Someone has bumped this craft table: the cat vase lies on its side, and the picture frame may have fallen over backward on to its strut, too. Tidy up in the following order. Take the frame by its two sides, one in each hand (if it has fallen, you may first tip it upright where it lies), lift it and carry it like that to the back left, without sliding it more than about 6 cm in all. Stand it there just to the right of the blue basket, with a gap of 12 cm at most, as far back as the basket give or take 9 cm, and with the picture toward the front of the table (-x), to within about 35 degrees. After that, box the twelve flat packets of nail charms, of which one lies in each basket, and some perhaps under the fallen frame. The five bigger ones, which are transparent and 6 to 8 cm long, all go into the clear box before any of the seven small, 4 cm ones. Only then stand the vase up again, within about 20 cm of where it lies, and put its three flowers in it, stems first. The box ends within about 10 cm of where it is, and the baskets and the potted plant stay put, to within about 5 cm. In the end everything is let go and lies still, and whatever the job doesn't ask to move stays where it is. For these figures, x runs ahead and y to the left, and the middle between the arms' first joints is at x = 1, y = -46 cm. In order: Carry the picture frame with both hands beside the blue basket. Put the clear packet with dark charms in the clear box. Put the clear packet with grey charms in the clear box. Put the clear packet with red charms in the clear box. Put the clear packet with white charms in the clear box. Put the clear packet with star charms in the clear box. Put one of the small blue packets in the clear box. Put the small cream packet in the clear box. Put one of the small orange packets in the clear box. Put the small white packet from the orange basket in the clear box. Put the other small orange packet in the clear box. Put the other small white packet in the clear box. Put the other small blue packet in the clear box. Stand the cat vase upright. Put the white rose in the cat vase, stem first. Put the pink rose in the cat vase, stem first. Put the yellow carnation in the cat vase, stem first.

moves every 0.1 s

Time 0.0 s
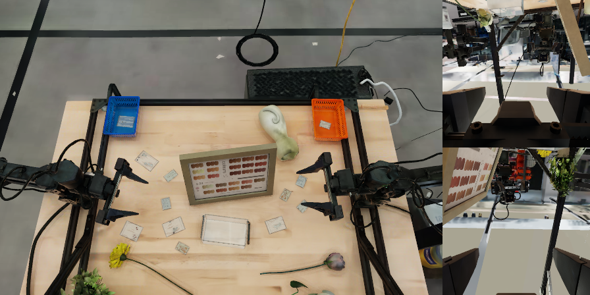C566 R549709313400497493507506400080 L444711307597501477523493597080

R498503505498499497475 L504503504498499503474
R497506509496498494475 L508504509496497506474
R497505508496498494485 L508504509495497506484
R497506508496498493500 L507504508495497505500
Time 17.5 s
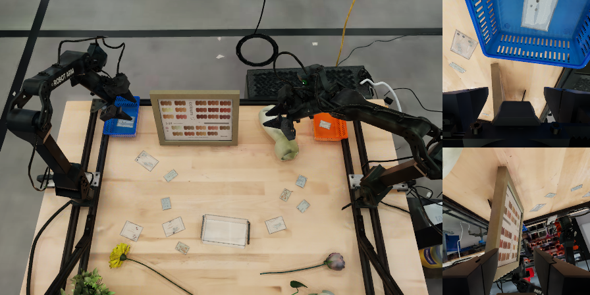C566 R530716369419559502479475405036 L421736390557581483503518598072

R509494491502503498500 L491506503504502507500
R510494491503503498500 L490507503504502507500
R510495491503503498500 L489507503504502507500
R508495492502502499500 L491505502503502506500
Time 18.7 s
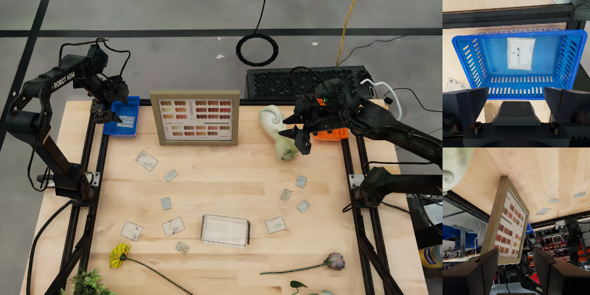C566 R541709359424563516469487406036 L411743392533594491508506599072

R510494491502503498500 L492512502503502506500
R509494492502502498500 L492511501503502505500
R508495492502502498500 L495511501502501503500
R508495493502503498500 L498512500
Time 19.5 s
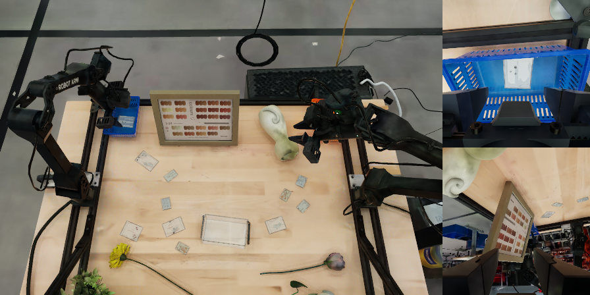C566 R547705353429566524462493408036 L408752393526596495510503599072

R505496496502502499500 L499508500
R503497497 L500505500
R503497498 L500505500
R503497497501501499500 L499505500
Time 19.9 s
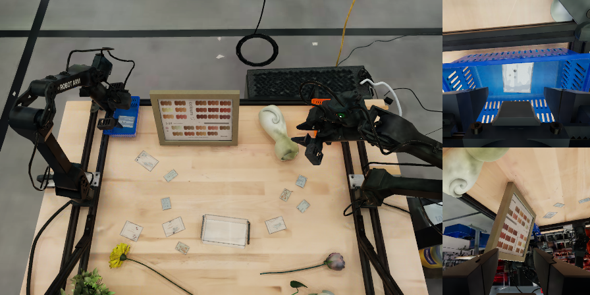C566 R549704351430566527461495408036 L408755393526597495510503599072

R503497496 L499506499
R504497497 L500506500
R504498497501501500500 L500506500
R503497497 L500505499
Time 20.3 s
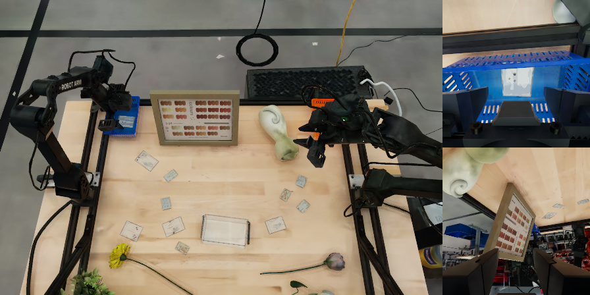C566 R550703350431567528460497409036 L408757393526597495510503599072

R503497497501501500500 L499505499
R503497497501501499500 L499506500
R503497497 L500506500
R503498498501501499500 L500505500
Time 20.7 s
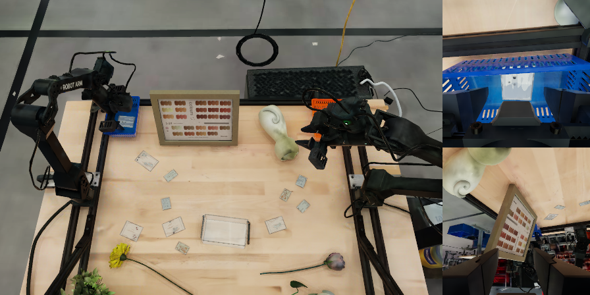C566 R551702349432567530459499409036 L408759393526597495510503599072

R504497498 L499505500
R504497497501502500500 L499505499
R502497498 L500504499
hold
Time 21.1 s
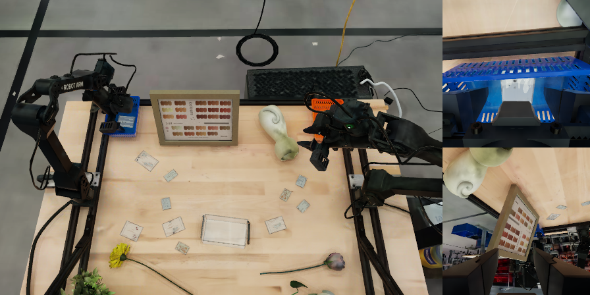C566 R552702348433567532457500410036 L408760393526597495510503599072

hold
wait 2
L499502499
L500503500
L500503500
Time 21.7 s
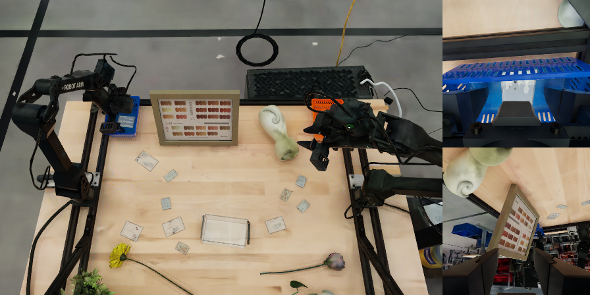C566 R552701348433567532456500410036 L408761393526597495510503599072

L500503500
L500500500
hold
L500499500
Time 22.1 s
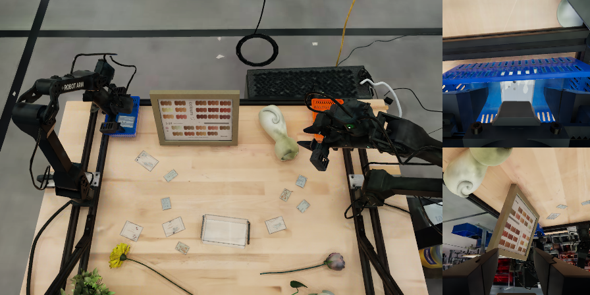C566 R552701348433567532456500410036 L408761393526596495510503599072

hold
L500501500500500500460
L500500501501500500460
L500500500500500500460
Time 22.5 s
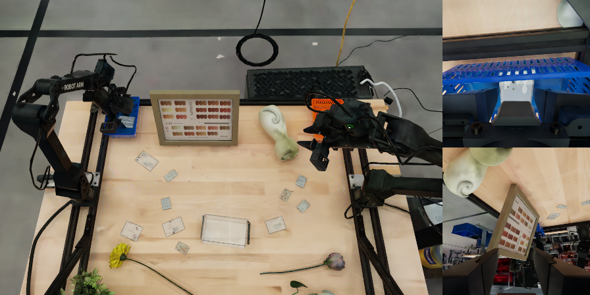C566 R552701348433567532457500410036 L408761393526596495510503599044

L500500500500500500460
L500500500500500500460
L500500500500500500460
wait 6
L500484500
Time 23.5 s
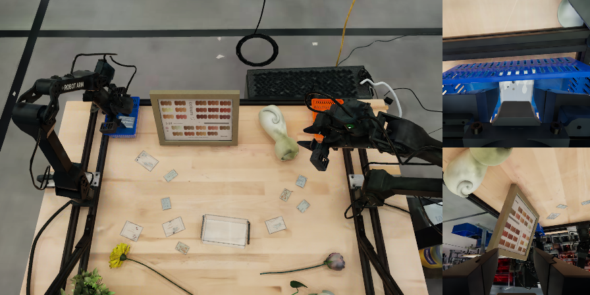C566 R552701348433567532457500410036 L408760393526597495510502599043

L500469500
L503454498500498500490
L506448494499496500490
L513455486498492500490
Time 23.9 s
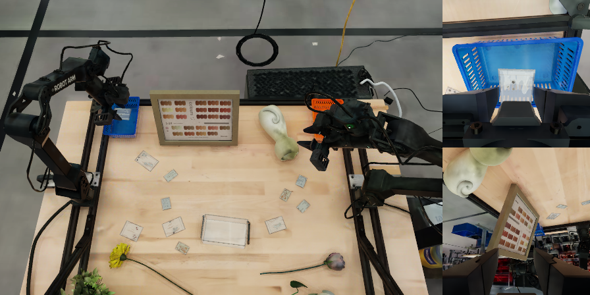C566 R552701348433567532457500410036 L409743391526597495507504600043

L518465481497489501490
L517479484498491501490
L512488489499494500490
L509493491499496500490
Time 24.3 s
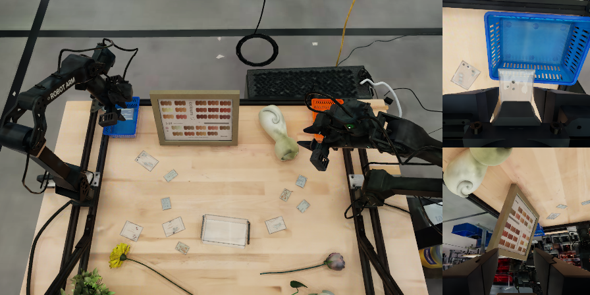C566 R552701348433567532457500410036 L415734385525597495496506600043

L508493490499495500490
L508494491499495500490
L508495491499496500490
L509495491499496501490
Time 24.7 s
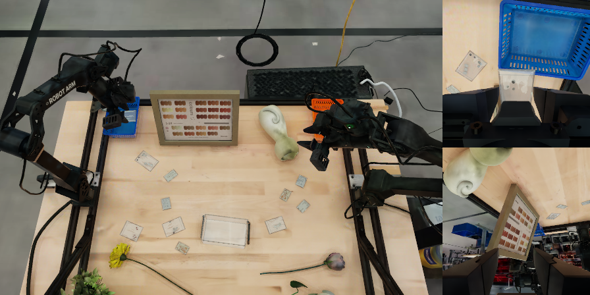C566 R552701348433567532457500410036 L419732382525597496490507599043

L510496490498495501490
L510496490498495500490
L508496491499496500490
L509497490499496500490
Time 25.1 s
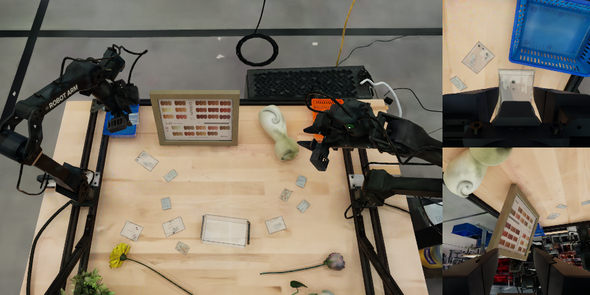C566 R552701348433567532457500410036 L422730378525597495484509598043

L510498489499495500490
L510499489499495500490
L510499490499495500490
L509499491499496500490
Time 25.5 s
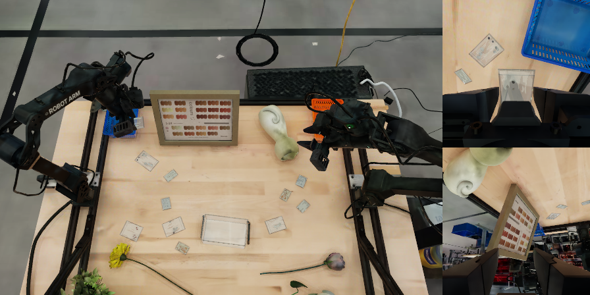C566 R552701348433567532457500410036 L426730374525597496477510597043

L509499491499496500490
L510500490499496501490
L510500489499496501490
L510500489499495500490
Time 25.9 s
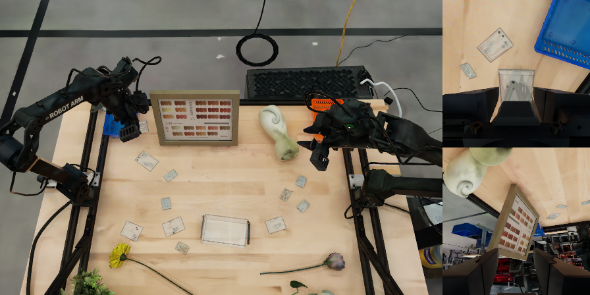C566 R552701348433567532457500410036 L430729369524597496472511595043

L509500491499496500490
L509500490499496500490
L510500490499496500490
L510501489499496500490
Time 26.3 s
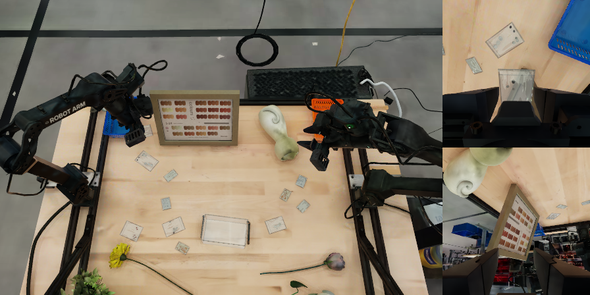C566 R552701348433567532457500410036 L434729365524597496466512593043

L511500489499496500490
L510500491499496500490
L509500491499496500490
L510500490499496500490
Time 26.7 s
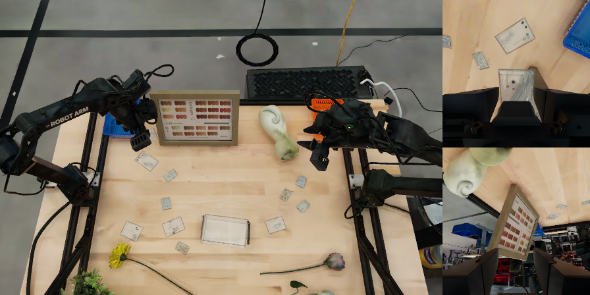C566 R552701348433567532457500410036 L438730361524597496461513591043

L510500489499495501490
L510499490499495500490
L509500490499496500490
L510500490499497500490
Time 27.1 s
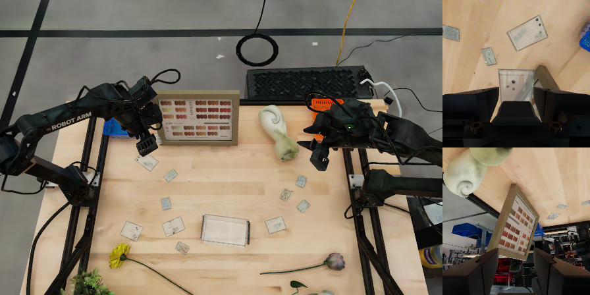C566 R552701348433567532457500410036 L442729357523597497456514589043

L510501490499496501490
L510500490499495500490
L511500490499495500490
L510500491499496500490
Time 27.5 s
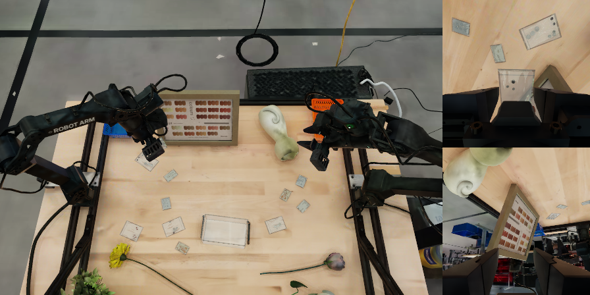C566 R552701348433567532457500410036 L446730353523597497451515586043

L509500491499496501490
L510500490499496500490
L510500490499496500490
L511500490499495500490
